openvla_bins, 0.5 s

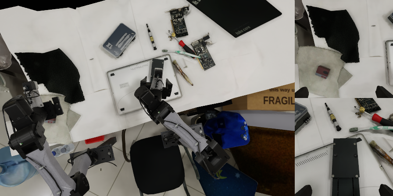R 41 -83 1123, 8 -69 72, 99 11 0, 91. L -383 17 920, -14 -41 90, 97 -23 4, 92. Camera 1554, 0 -7 -100

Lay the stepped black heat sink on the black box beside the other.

131 108 161 132 129 132 255 128 128 128 128 128 128 255
